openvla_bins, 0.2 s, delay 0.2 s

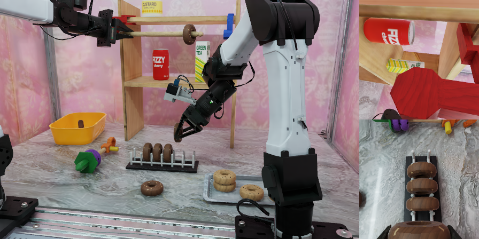R 2 35 856, -67 69 28, 16 -23 96, 55. L -155 -262 934, 75 0 67, 9 -99 -11, 13. Camera 358, 0 -97 -25

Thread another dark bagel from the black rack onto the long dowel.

144 91 114 144 138 126 115 128 128 128 128 128 128 0
